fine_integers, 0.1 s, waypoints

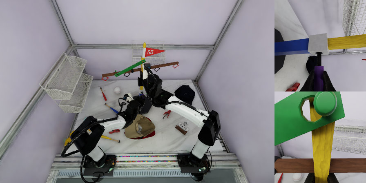R 435 29 394, 97 25 -2, 25 -97 1, 18. L 374 21 208, 89 -42 -17, 7 -25 97, 16. Camera -130 74 885, 64 -2 -77, -1 -100 1
43524,2937,39425,-21084,-2715,-20743,1803,37446,2089,20776,16470,8348,9593,1568

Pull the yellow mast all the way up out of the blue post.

43498,3031,40073,-20851,-2615,-20796,1269,38286,2229,20753,16396,8343,9770,1156
